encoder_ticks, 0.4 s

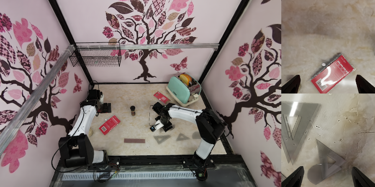R joints 39 102 66 -53 0 -81, 238 -106 49, 1 0 -100, 85 52 0, 78. L joints 6 79 63 -47 2 1, 327 337 164, 45 3 -89, 8 -100 0, 92. Camera -129 64 881, 64 -1 -76, -2 -100 -1
2496,3213,2796,1440,2049,1125,78,2113,2950,2764,1508,2072,2063,92

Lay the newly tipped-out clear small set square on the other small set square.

2462,3231,2831,1422,2050,1009,79,2113,2950,2764,1508,2072,2063,92
